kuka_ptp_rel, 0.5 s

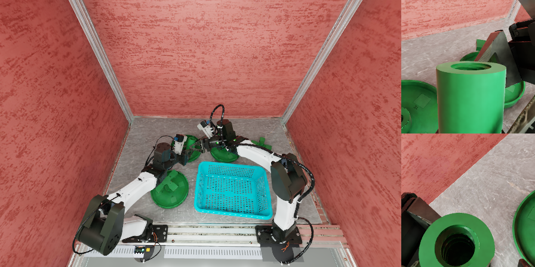R joints 34 111 83 -2 -49 16, 366 85 203, 7 94 -34, 76 -27 -59, 75. L joints -22 73 37 17 20 -3, 351 112 188, 71 -63 -32, -61 -77 17, 39. Camera -110 55 878, 63 0 -77, 0 -100 0

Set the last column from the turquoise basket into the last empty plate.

R: PTP_REL {A1 0.83, A2 1.38, A3 1.02, A4 0.52, A5 0.15, A6 0.05}
R: GRIP(68.2)
L: PTP_REL {A1 0.14, A2 0.04, A3 0.06, A4 -0.35, A5 0.38, A6 0.16}
L: GRIP(0.0)
